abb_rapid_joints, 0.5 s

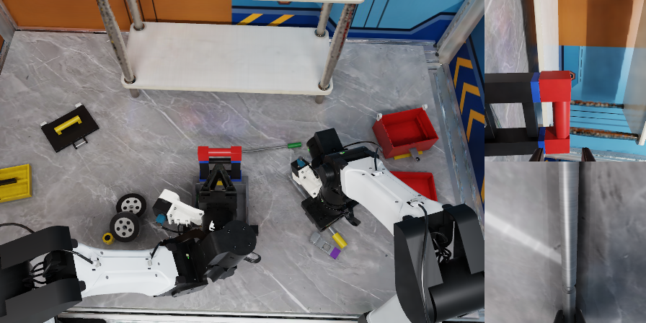R joints 17 95 54 -50 0 -18, 252 -228 14, -2 -2 -100, 57 -82 0, 8. L joints -69 103 48 33 -70 -111, 287 -6 149, 99 3 -14, 14 0 99, 28. Camera -43 -40 890, 43 -1 -90, 2 -100 2
T_ROB_R: MoveAbsJ [17.2,95.5,54.5,-49.9,0.3,-17.6], vmax, fine, tool0;
T_ROB_R: g_MoveTo 7.7;
T_ROB_L: MoveAbsJ [-69.2,103.3,47.9,32.9,-69.8,-111.0], vmax, fine, tool0;
T_ROB_L: g_MoveTo 27.5;

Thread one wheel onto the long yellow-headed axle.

T_ROB_R: MoveAbsJ [15.2,99.3,63.2,-54.5,0.5,-27.6], vmax, fine, tool0;
T_ROB_R: g_MoveTo 0.0;
T_ROB_L: g_MoveTo 28.1;
